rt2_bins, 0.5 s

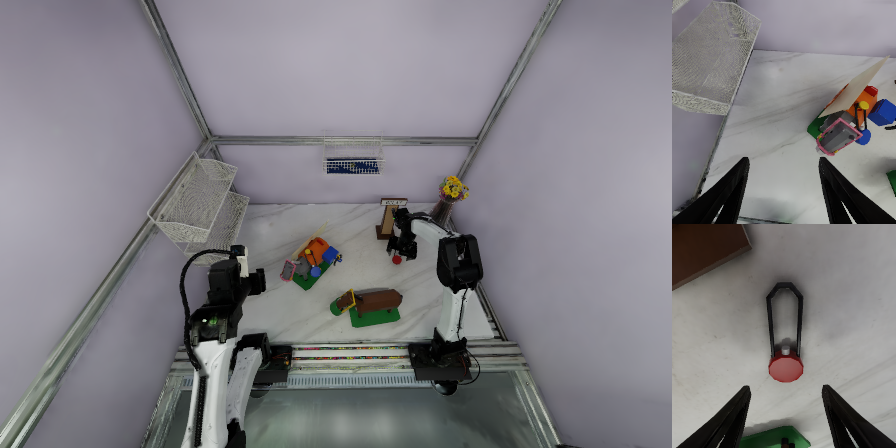R 381 -233 50, 0 0 -100, -36 -93 0, 70. L 202 325 249, 77 8 -64, 10 -99 0, 71. Camera -125 63 892, 63 -2 -77, -1 -100 1

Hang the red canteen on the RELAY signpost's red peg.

0 129 127 111 128 127 128 64 128 128 128 128 128 128 63
